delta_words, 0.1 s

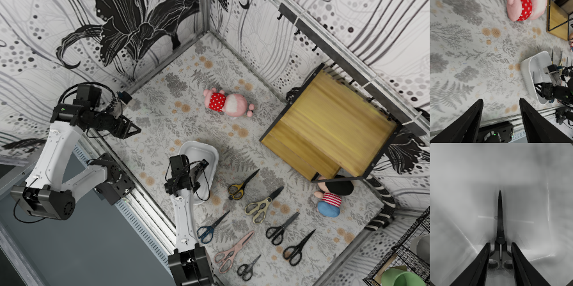R -114 980 23, -2 100 6, 73 6 -68, 37. L -306 833 225, 55 83 7, 70 -42 -57, 58. Camera 997, 0 98 19, 100 0 0

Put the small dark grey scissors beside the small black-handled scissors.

R right 0 tipaway 0 close 5 L right 0 tipaway 0 open 1
